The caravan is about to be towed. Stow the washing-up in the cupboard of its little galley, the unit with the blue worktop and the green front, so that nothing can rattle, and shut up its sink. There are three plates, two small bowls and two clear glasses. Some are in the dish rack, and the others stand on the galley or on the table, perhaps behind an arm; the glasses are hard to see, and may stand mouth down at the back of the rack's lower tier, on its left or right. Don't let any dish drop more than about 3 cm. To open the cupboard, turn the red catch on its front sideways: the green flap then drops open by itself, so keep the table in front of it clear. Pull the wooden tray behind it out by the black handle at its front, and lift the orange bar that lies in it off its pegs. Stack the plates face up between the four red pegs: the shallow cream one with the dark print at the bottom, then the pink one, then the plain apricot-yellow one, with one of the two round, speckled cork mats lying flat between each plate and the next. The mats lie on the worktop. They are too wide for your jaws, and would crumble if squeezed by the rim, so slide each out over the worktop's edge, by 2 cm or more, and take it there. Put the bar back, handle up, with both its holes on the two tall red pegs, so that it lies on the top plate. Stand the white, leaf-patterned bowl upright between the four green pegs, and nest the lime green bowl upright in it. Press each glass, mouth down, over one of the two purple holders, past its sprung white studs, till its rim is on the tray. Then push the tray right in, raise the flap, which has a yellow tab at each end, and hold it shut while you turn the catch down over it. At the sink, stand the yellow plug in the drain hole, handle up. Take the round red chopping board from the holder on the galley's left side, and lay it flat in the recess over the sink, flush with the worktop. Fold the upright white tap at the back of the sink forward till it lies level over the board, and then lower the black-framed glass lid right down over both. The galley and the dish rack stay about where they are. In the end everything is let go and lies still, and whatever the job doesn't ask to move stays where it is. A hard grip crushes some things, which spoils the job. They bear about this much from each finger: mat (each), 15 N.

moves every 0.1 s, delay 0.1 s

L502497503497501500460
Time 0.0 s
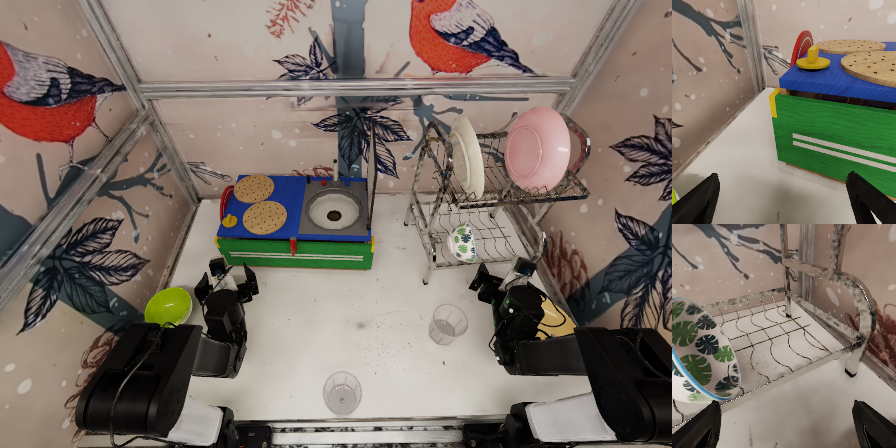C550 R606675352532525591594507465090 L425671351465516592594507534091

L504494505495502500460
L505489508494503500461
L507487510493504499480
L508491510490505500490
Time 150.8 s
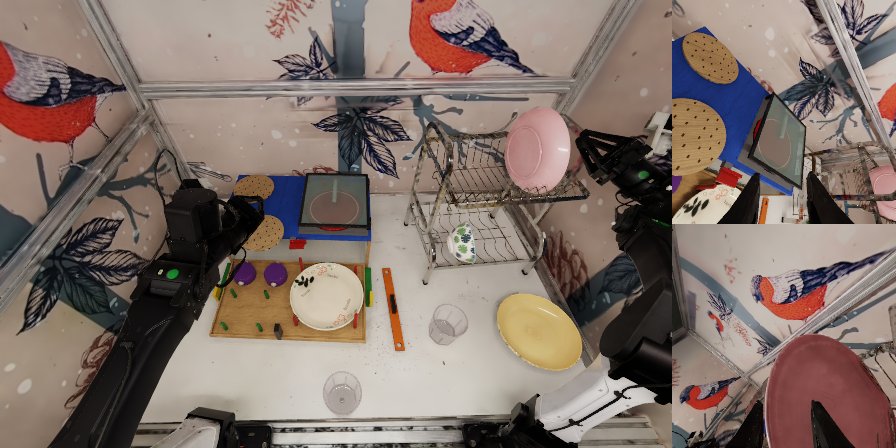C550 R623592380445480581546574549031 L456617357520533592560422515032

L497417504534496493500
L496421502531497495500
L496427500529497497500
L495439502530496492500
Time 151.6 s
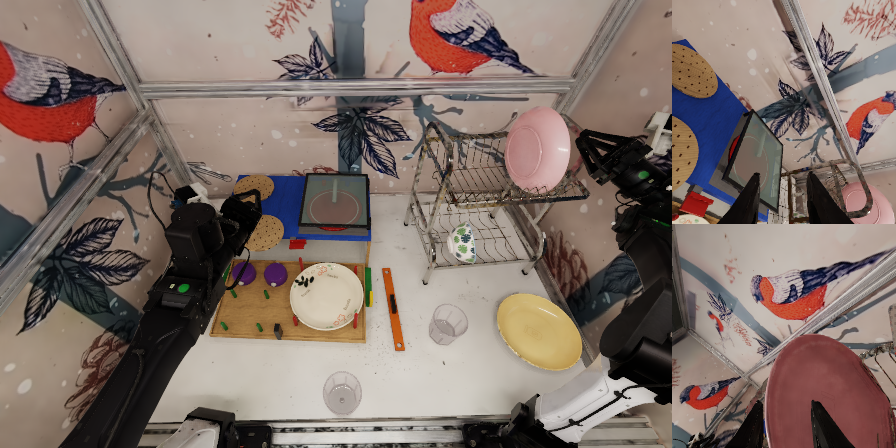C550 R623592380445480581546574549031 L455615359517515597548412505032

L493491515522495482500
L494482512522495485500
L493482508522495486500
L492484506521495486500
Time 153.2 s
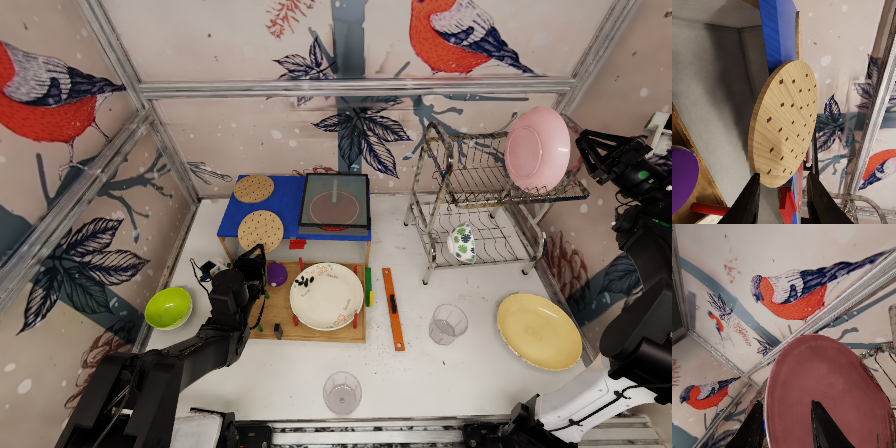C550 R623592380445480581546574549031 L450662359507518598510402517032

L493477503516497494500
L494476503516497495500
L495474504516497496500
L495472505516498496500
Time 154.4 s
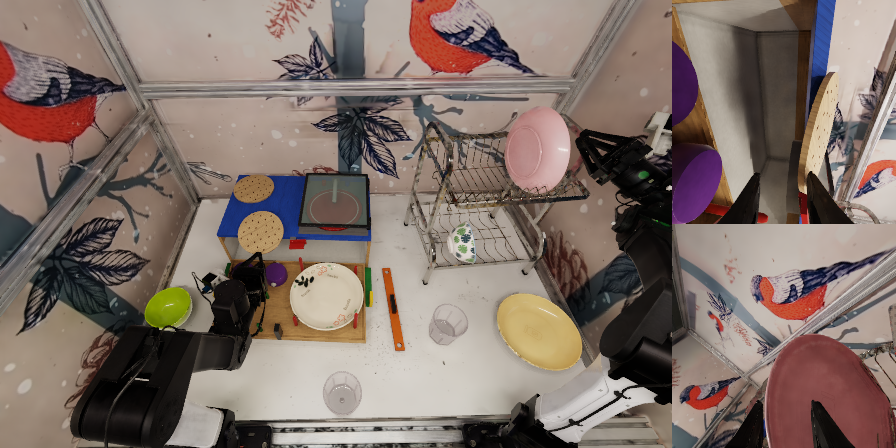C550 R623592380445480581546574549031 L448669358504518598502402518032

L497469505515499499500
L497470505514499499500
L498472504513499499500
L500474503511500499500
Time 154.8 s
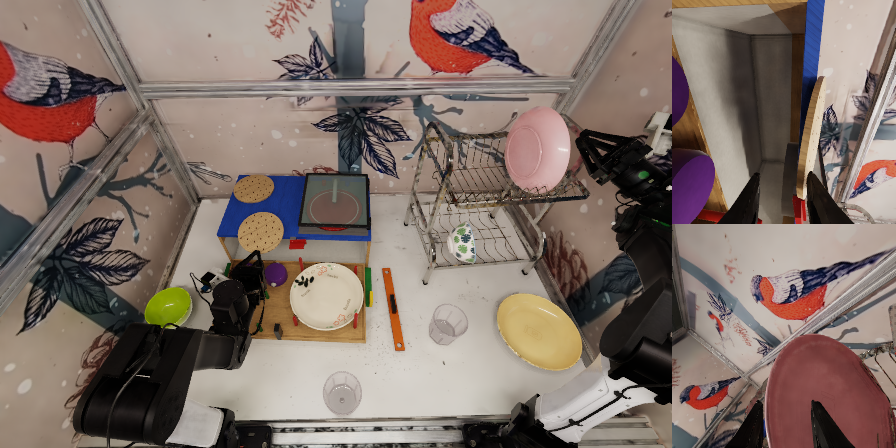C550 R623592380445480581546574549031 L447667358503514599502401514032

L500479502509500500500
L501484502507500500500
L501487502505500500500
L501491501504500500500
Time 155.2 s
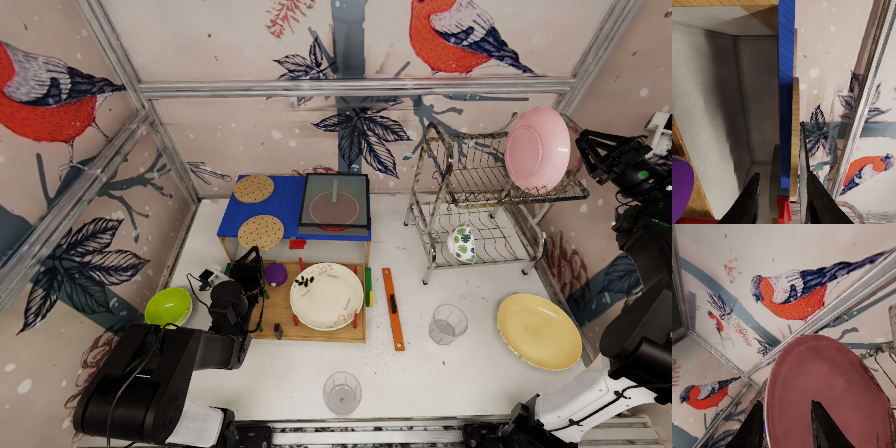C550 R623592380445480581546574549031 L447662359503507600501400507032

L501495501
L501497501
hold
hold
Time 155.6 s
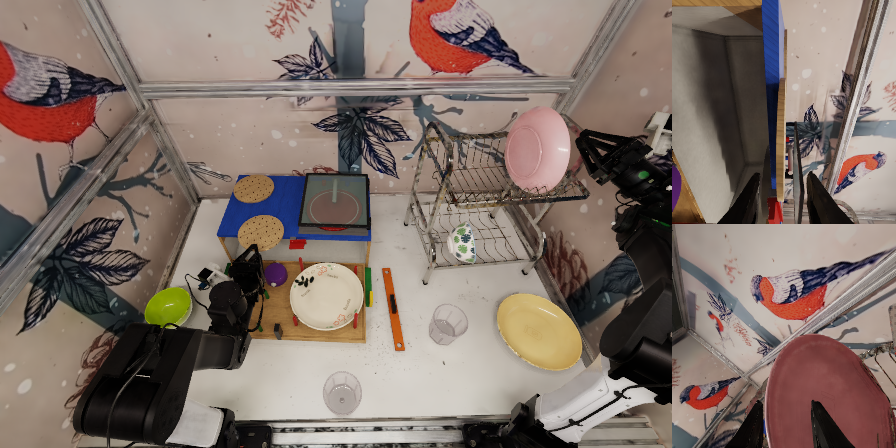C550 R623592380445480581546574549031 L447661359503504600500400504032

hold
hold
hold
hold
hold
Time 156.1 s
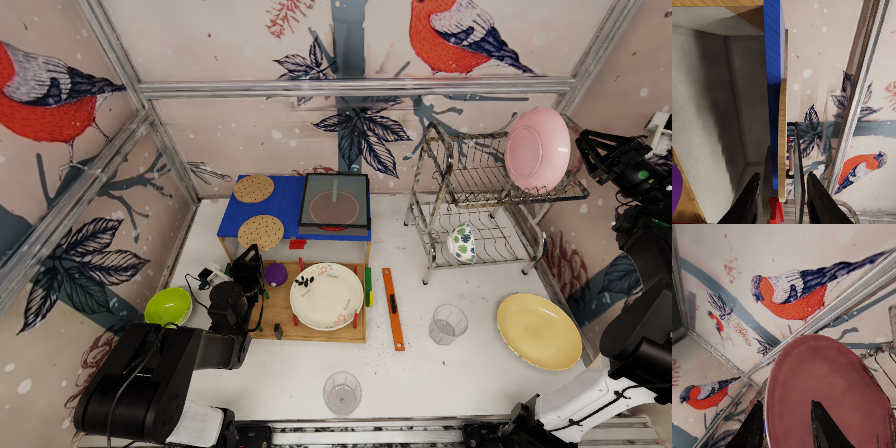C550 R623592380445480581546574549031 L447661359503505600501400504032

hold
L501500503
L501501506
L501501507
L501501507
L501500507
L501500506
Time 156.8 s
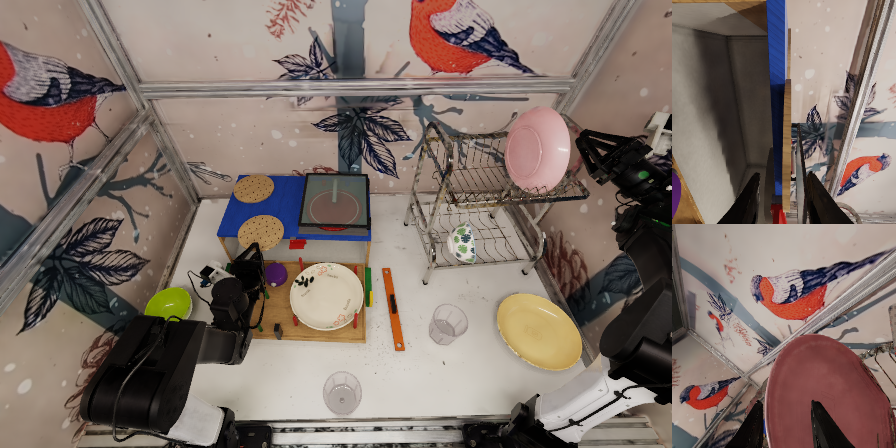C550 R623592380445480581546574549031 L447662361502505600501400505032

L500499504
L500498501
L500497500
L500497500
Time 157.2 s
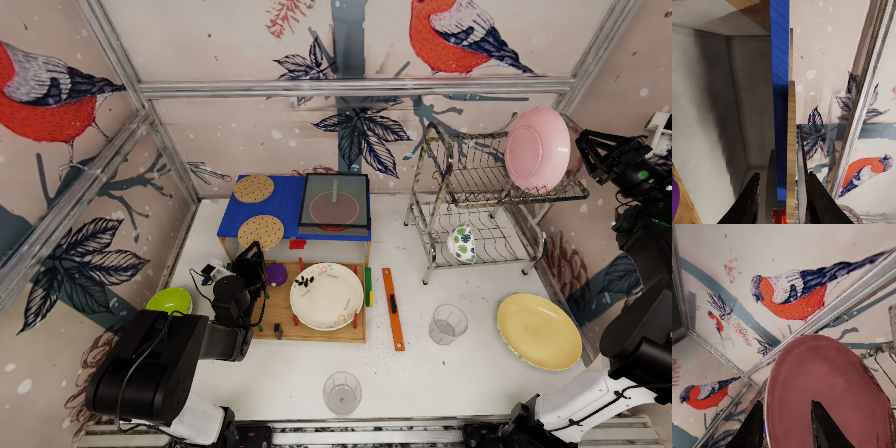C550 R623592380445480581546574549031 L447662362502505600501400505032

L500497500
L500498500
hold
hold
hold
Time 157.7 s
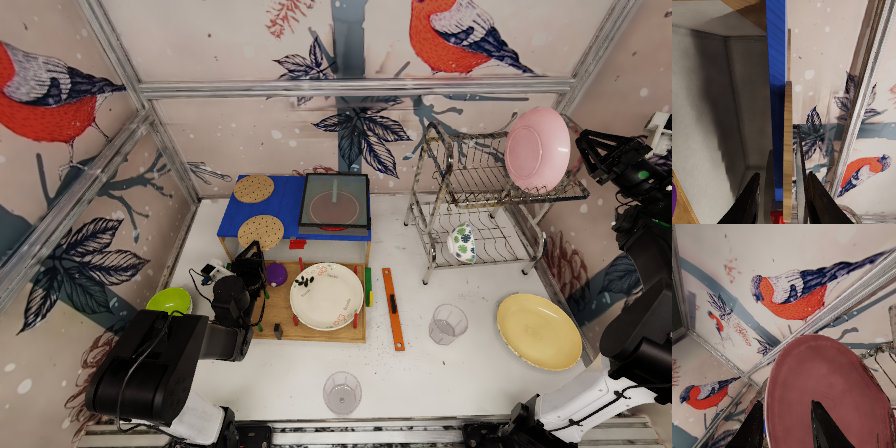C550 R623592380445480581546574549031 L447662362502505600501400505032

L500499500499501500495
L500500500499501500495
L501500500499501500495
L502500500499501500495
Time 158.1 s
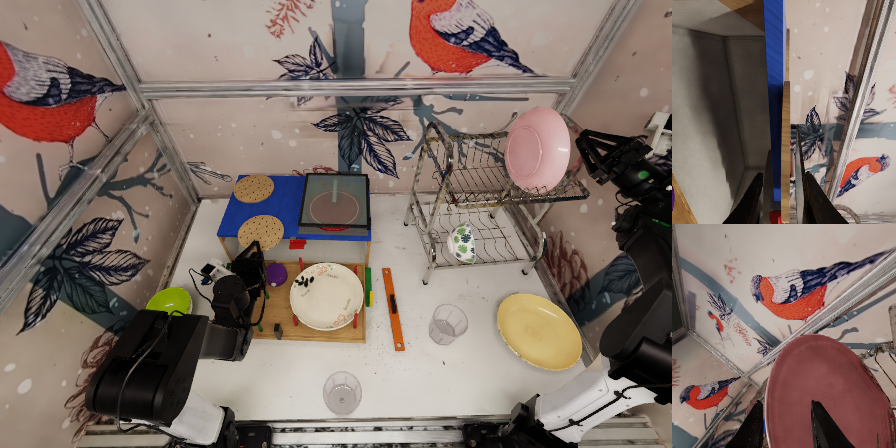C550 R623592380445480581546574549031 L447662363502504600501400504027

L502501500499501500495
L501500500499501500495
L501500500500501500495
L501499500500501500495
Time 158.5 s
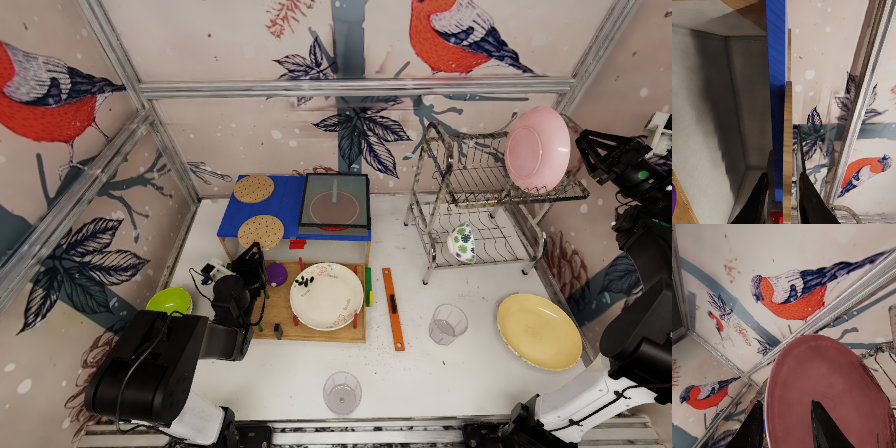C550 R623592380445480581546574549031 L447662363502505600501400505020

L501500500500500500495
L501500500500500500495
L500500500500500500495
L499500500500500500495
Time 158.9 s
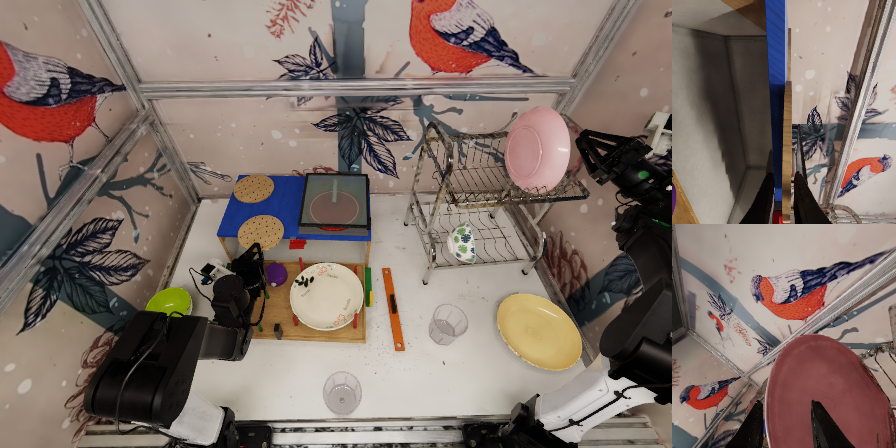C550 R623592380445480581546574549031 L447662363502505600501400505013

L500500500500500500495
hold
hold
L499503499
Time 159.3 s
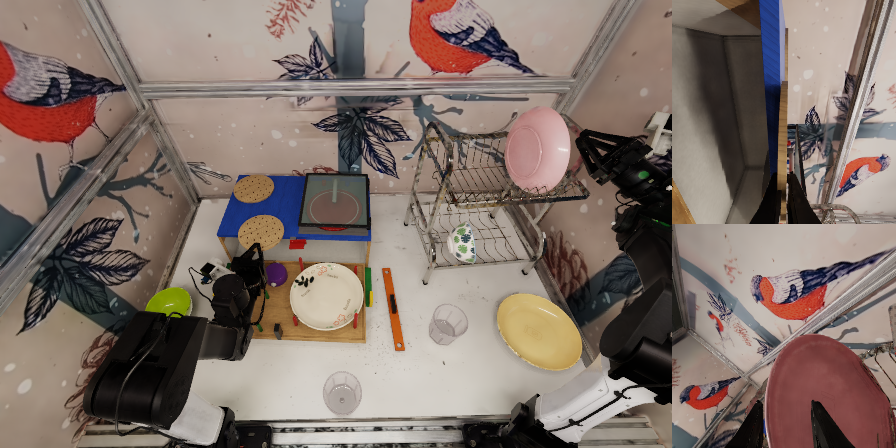C550 R623592380445480581546574549031 L447661363502505600501400505006

L499503499
L500503499
L500496496
L500489493
L500482490
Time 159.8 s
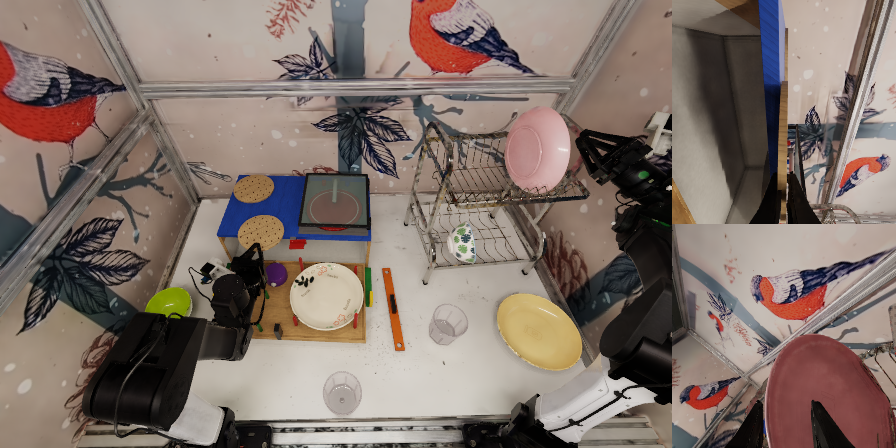C550 R623592380445480581546574549031 L447660362502505600501400505005

L500481489
L499491493
L499502496497500500500
L500507499497500500500
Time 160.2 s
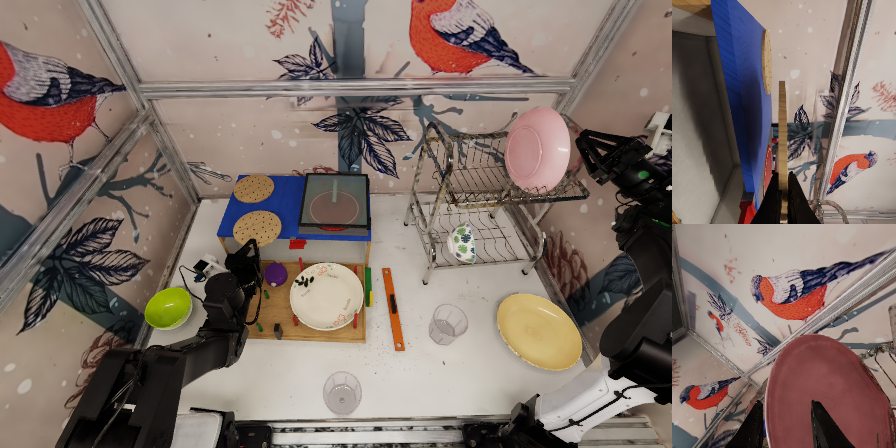C550 R623592380445480581546574549031 L447653360502503600501400503005

L500505500
L500502500
hold
hold
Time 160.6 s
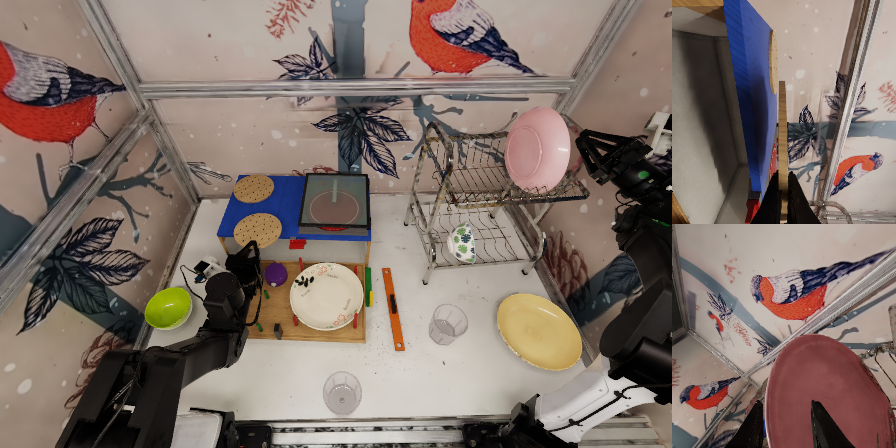C550 R623592380445480581546574549031 L447654360502505600501400505005

L503494493498500499500
L507487487497499498500
L511479482496500497500
L513478481496500497500
L514483483492500497500
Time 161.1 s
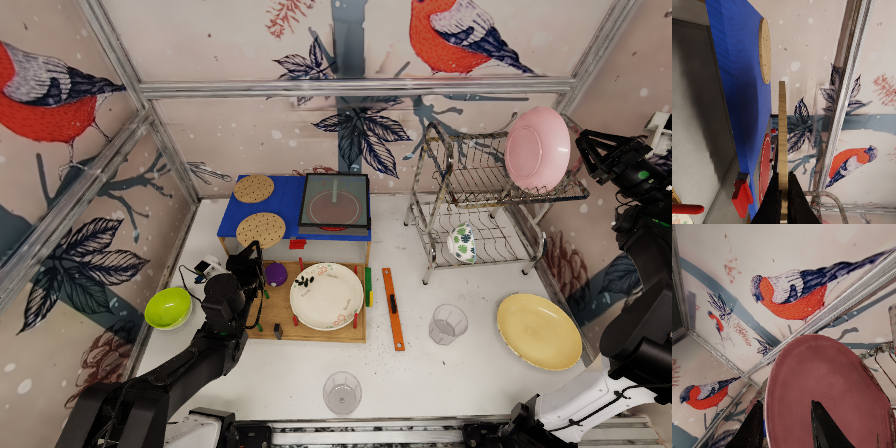C550 R623592380445480581546574549031 L450649355505505600500400505005

L517485485491500497500
L524486485490503497500
L528487485489505497500
L523493489490504498500
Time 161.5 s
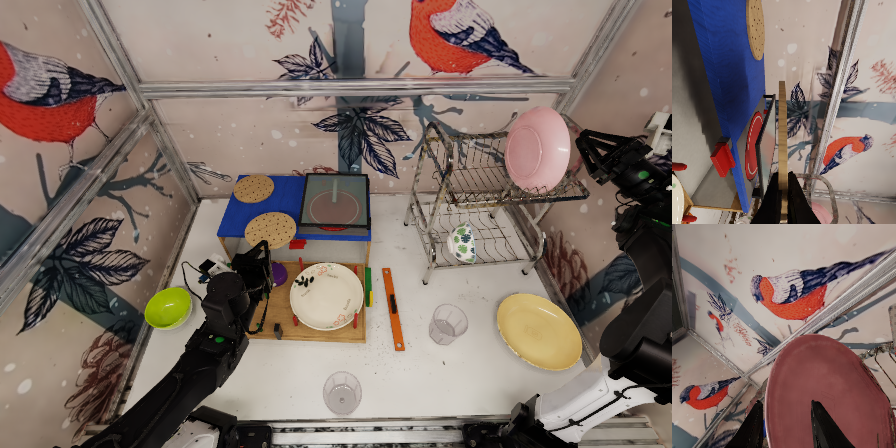C550 R623592380445480581546574549031 L459642350512510599498401510005

L525498488489504499500
L528502486488505500500
L534500483488507500500
L532504482488507501500
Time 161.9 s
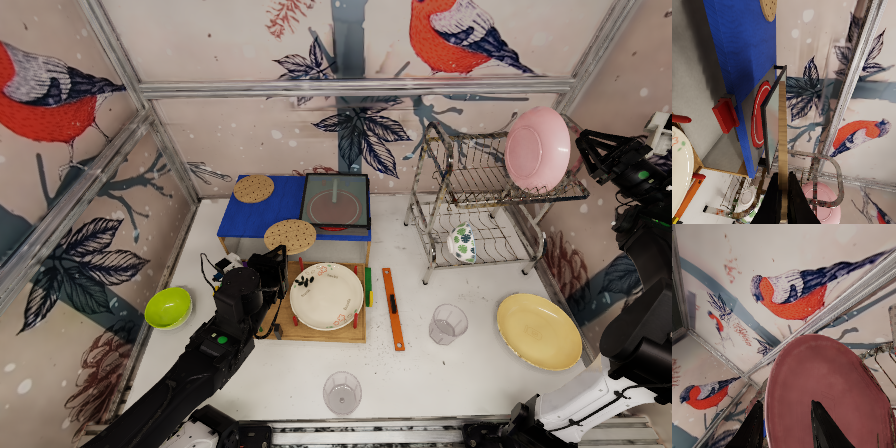C550 R623592380445480581546574549031 L470641346522520595500402521005

L528512481488506502500
L526521480487506504500
L518530481487503505500
L511535484488501507500
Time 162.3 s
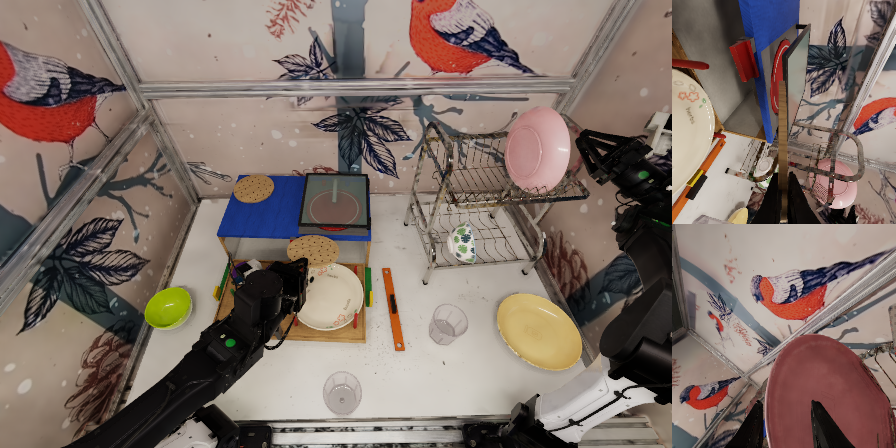C550 R623592380445480581546574549031 L482646339533532589506405532005

L504538486489499507500
L499534489491498506500
L497535489491498507500
L496531490492497506500
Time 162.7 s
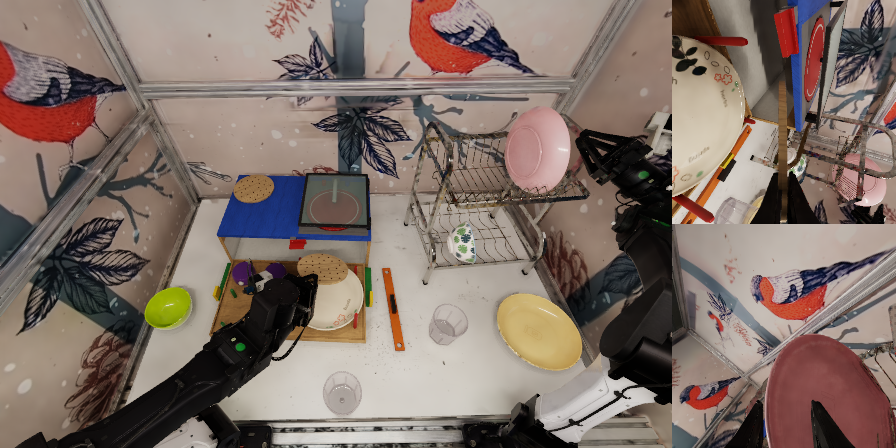C550 R623592380445480581546574549031 L486654334535542584513409540005

L497529491493498506500
L496527492494497505500
L495524494495497505500
L495520495496497504500
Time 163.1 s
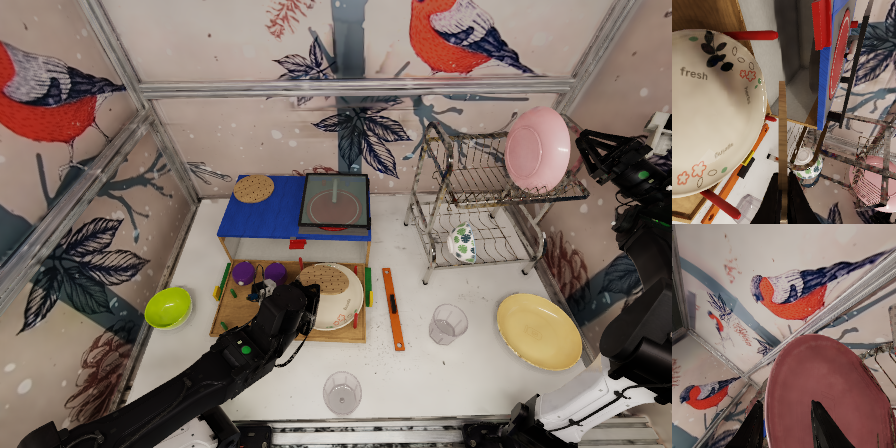C550 R623592380445480581546574549031 L487661331534548581518413545005

L495517496496497504500
L495516496497497504500
L495516495497497504500
L495517495497497504500
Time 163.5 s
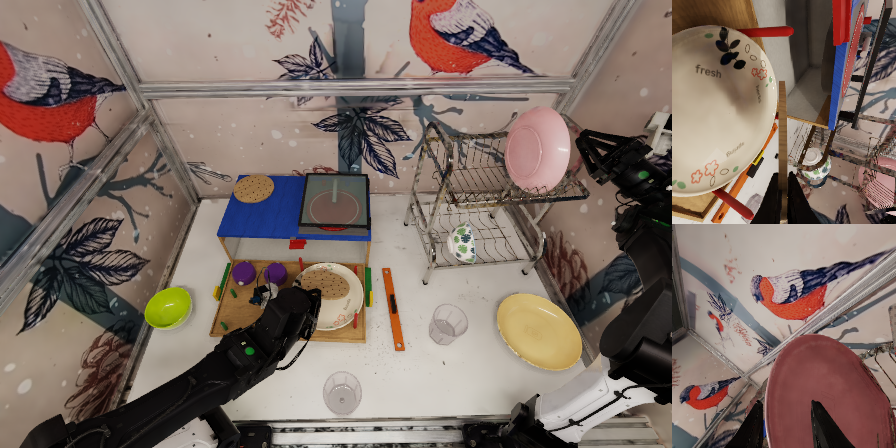C550 R623592380445480581546574549031 L487664330533551579520414547005

L494514497497496503500
L494512498498496503500
L493509499498496502500
L494508499499497502500
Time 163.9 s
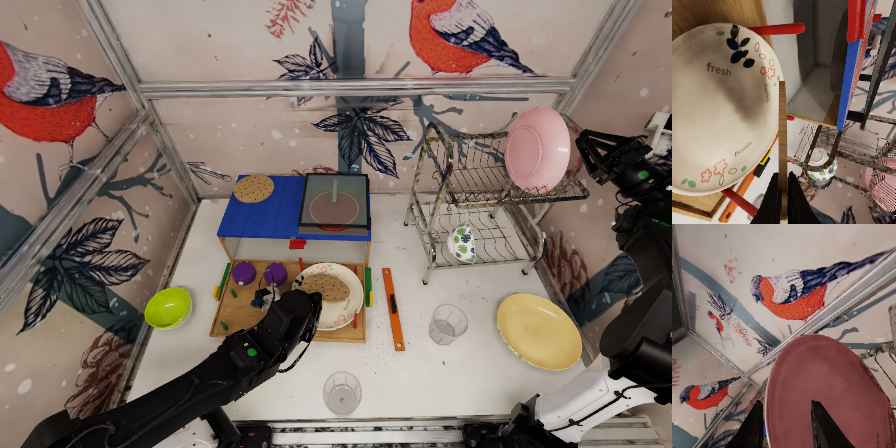C550 R623592380445480581546574549031 L488666329533553578521415549005

L494507499499497502500
L493507499499497502500
L495505500499497502500
L496504500
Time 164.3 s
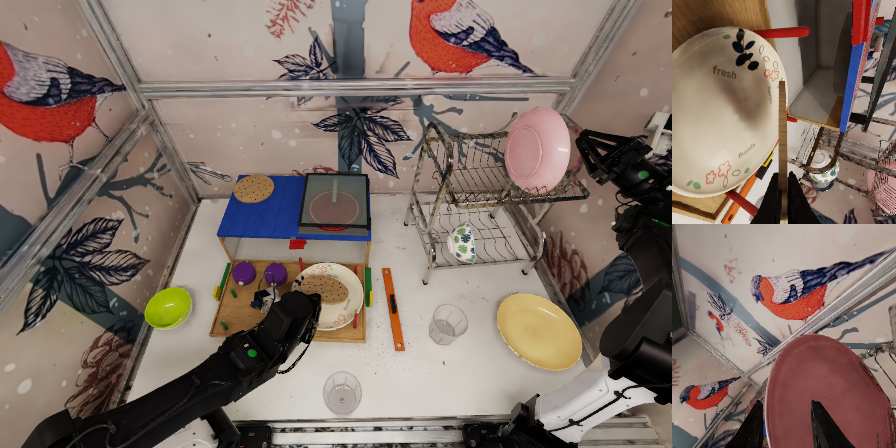C550 R623592380445480581546574549031 L487667329531554578521416549005

L498503500
L499502499
L499501499
hold
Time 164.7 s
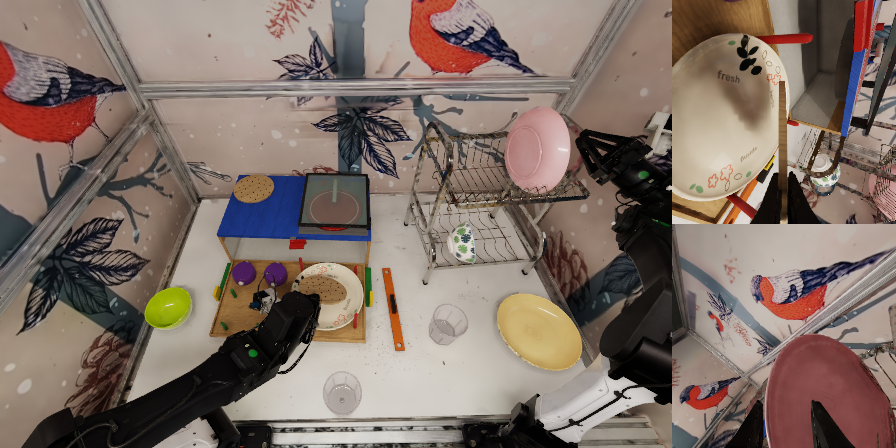C550 R623592380445480581546574549031 L486668329529554579521416550005

hold
hold
hold
hold
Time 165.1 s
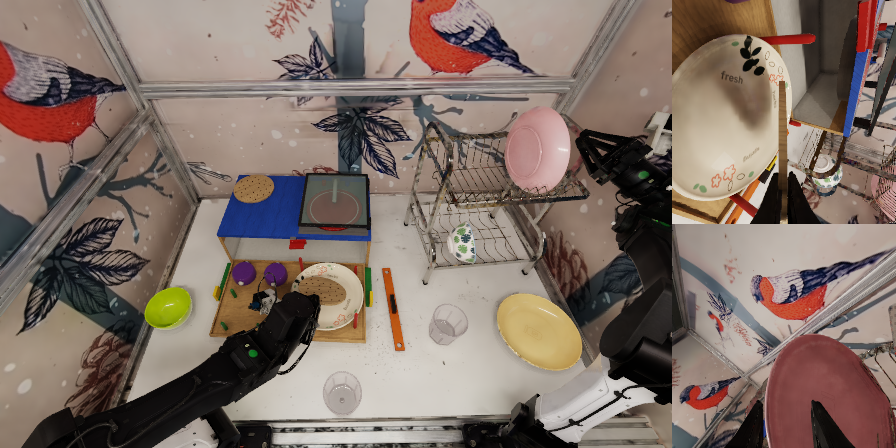C550 R623592380445480581546574549031 L486669329529555578522416550005

L502503502
L503507504
L503511506
L504511508
L506508508502501498500
L507504509503501497500
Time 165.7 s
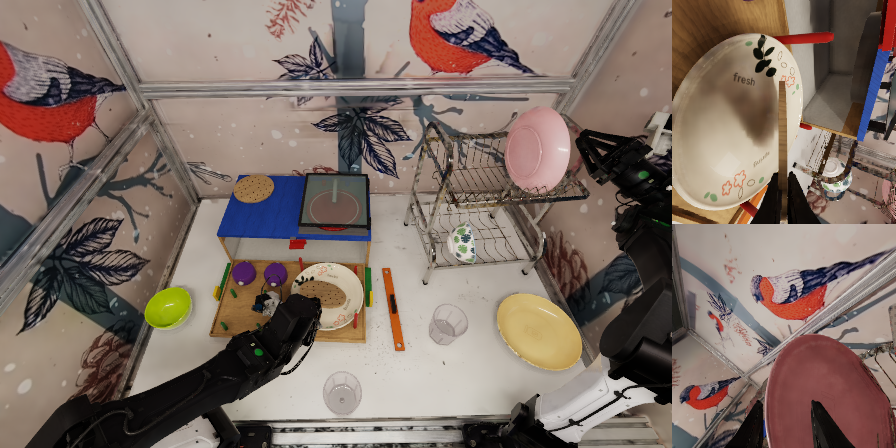C550 R623592380445480581546574549031 L486673329528557577523418552005

L506502508503501497500
L506501508503502497500
L505502507502502497500
L506503507502502497500
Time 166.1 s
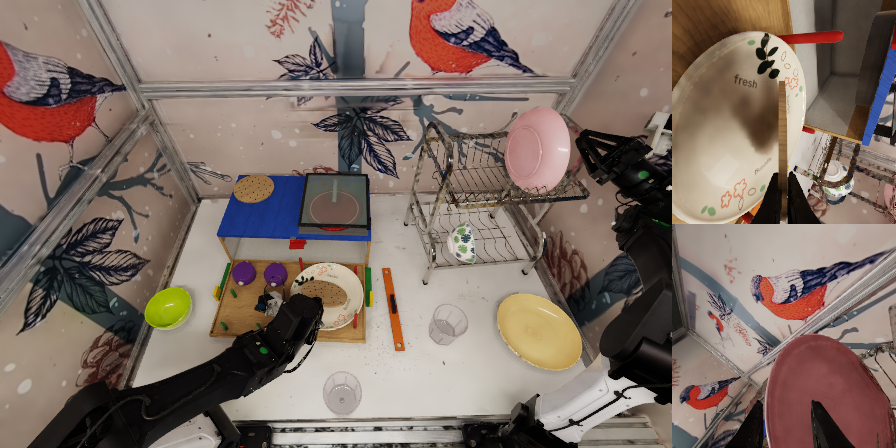C550 R623592380445480581546574549031 L487676331528557578522418552005

L506502505502503498500
L506500504502503498500
L504500502501503498500
L504500501501503499500
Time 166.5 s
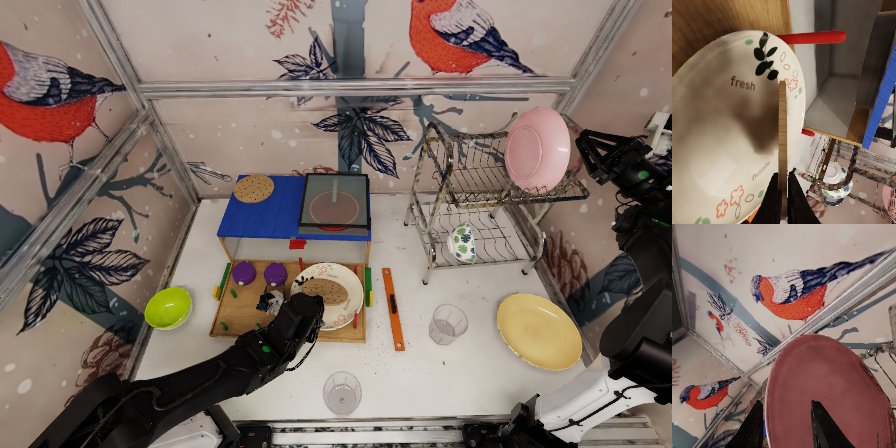C550 R623592380445480581546574549031 L487677332528555578521417551005

L504499501
L504499501
L503499501
L502499500
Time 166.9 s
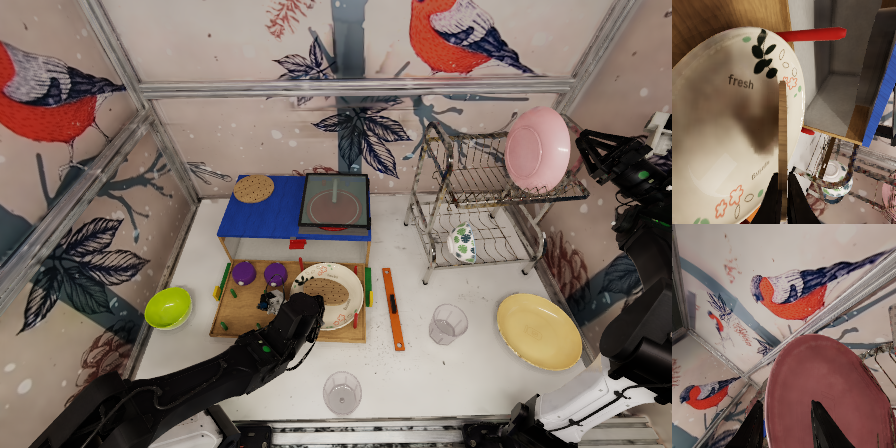C550 R623592380445480581546574549031 L488677333529555578522417551005

hold
hold
L500499500500500499523
L500500500500499499523
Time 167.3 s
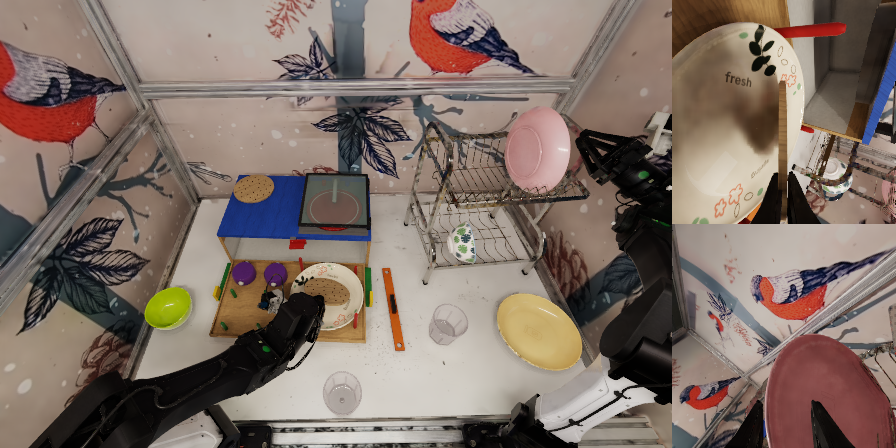C550 R623592380445480581546574549031 L488677333531555578522416550010

L500500500500499500512
hold
hold
hold
